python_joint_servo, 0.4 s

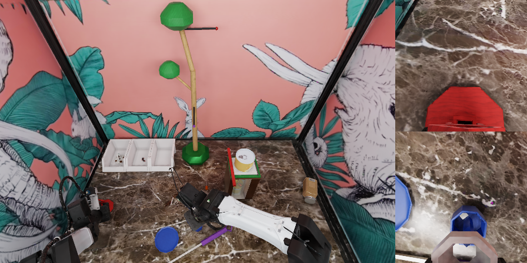R joints 56 106 85 -51 7 19, 249 30 111, 25 18 -95, 58 -82 0, 45. L joints 30 83 25 16 9 9, 317 449 45, 71 21 -67, 28 -96 0, 49. Camera -48 15 882, 70 1 -71, 0 -100 -1
right.servo_j([0.977, 1.848, 1.482, -0.896, 0.118, 0.339])
right.gripper.move(0.045)
left.servo_j([0.515, 1.456, 0.442, 0.272, 0.166, 0.154])
left.gripper.move(0.049)

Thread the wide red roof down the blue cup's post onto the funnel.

right.gripper.move(0.000)
left.servo_j([0.504, 1.533, 0.458, 0.332, 0.163, 0.151])
